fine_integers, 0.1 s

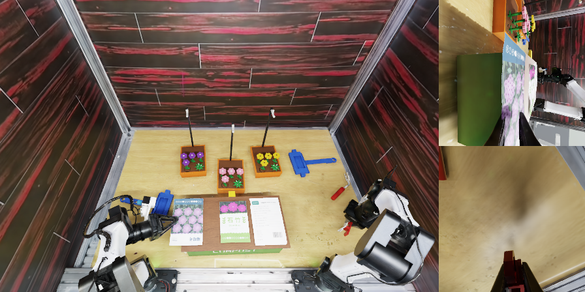R 191 -448 66, 4 3 -100, -69 -72 -5, 18. L 173 220 130, 43 -84 -32, 2 -35 94, 17. Camera -116 53 914, 63 0 -78, 0 -100 0
19134,-44831,6554,-28762,11547,-476,1843,17302,21968,12956,18958,3163,4106,1659

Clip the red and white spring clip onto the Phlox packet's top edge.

18999,-42193,7157,-29325,7772,-1281,580,17571,22067,14500,19005,3049,4254,542
